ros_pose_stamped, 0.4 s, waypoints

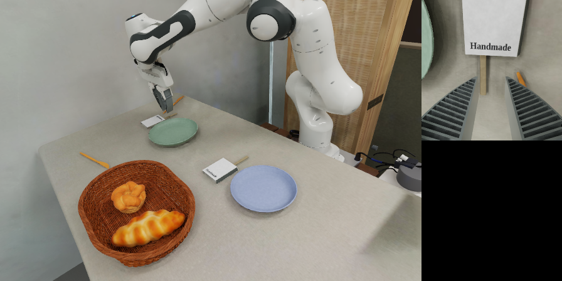R 318 -513 39, -11 -1 -99, 4 -100 0, 34. Camera 745 412 514, -47 -69 -56, -78 62 -11
pose: {position: {x: 0.3184, y: -0.5133, z: 0.0394}, orientation: {x: 0.998, y: 0.018, z: -0.056, w: 0.002}}
gripper: {position: 0.0339}

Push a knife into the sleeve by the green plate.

pose: {position: {x: 0.2600, y: -0.5767, z: 0.0461}, orientation: {x: 0.978, y: 0.209, z: -0.007, w: -0.002}}
gripper: {position: 0.0357}
